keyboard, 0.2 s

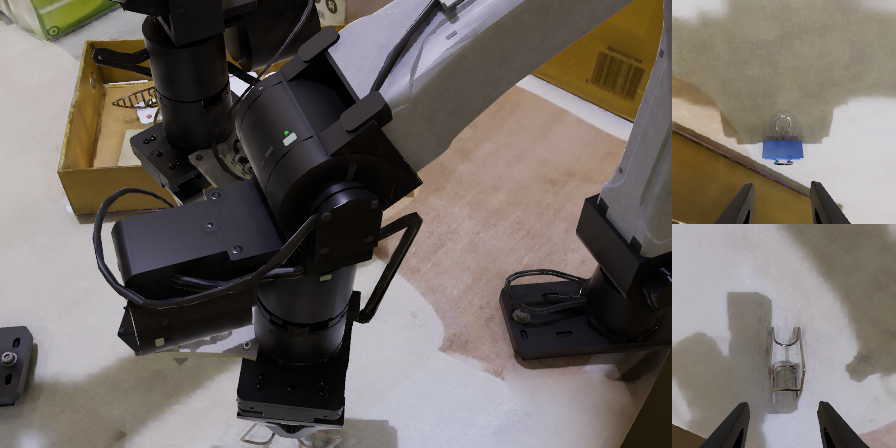R -35 487 244, -10 99 1, 8 -1 100, 52. L -116 496 440, -2 100 0, -75 -2 -66, 41. Camera 566, 0 77 64, 100 1 0

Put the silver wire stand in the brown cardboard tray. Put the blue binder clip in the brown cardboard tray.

R> a6 f12 s2 k1 j2 x1 L> d5 f11 w2 i1 e1 l1 x1
